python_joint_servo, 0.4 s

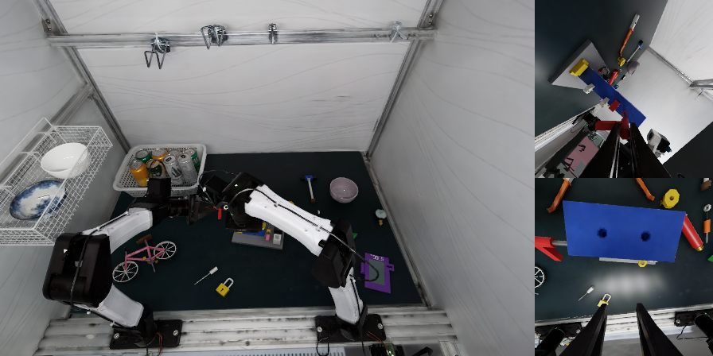R joints 55 113 117 -88 12 61, 249 -2 195, 23 -3 -97, -10 -99 1, 36. L joints -8 92 53 -7 61 -84, 346 117 164, 24 -91 -34, 63 -12 77, 12. Camera -138 -58 879, 65 -1 -76, -2 -100 -1
right.servo_j([0.962, 1.973, 2.041, -1.529, 0.210, 1.062])
right.gripper.move(0.036)
left.servo_j([-0.132, 1.597, 0.932, -0.119, 1.059, -1.466])
left.gripper.move(0.012)

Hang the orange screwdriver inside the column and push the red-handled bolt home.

right.servo_j([0.664, 1.681, 1.599, -1.363, 0.087, 0.588])
right.gripper.move(0.037)
left.gripper.move(0.007)
